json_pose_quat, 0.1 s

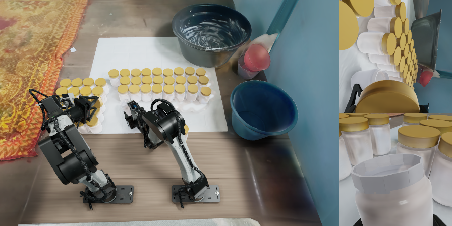R 402 128 35, 80 58 -19, 59 -81 1, 57. L 355 262 161, 78 -50 -38, 26 -29 92, 55. Camera -182 -46 891, 55 -3 -83, -1 -100 3
{"right": {"position": [0.402, 0.128, 0.035], "rotation": [0.192, -0.732, -0.241, -0.607], "gripper": 0.057}, "left": {"position": [0.355, 0.262, 0.161], "rotation": [0.475, 0.747, 0.360, 0.294], "gripper": 0.055}}

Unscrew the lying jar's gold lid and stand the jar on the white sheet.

{"right": {"position": [0.406, 0.121, 0.031], "rotation": [0.189, -0.732, -0.232, -0.612], "gripper": 0.017}, "left": {"position": [0.352, 0.241, 0.183], "rotation": [0.432, 0.767, 0.203, 0.429], "gripper": 0.014}}
